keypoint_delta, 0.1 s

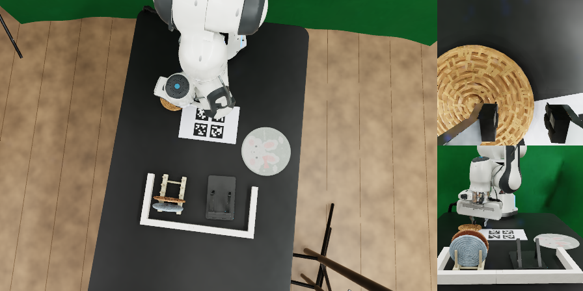R -124 1212 380, -1 98 20, 93 8 -35, 34. Camera 1242, 0 99 17, 100 0 0

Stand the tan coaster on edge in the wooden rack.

R500512499496499505504500502
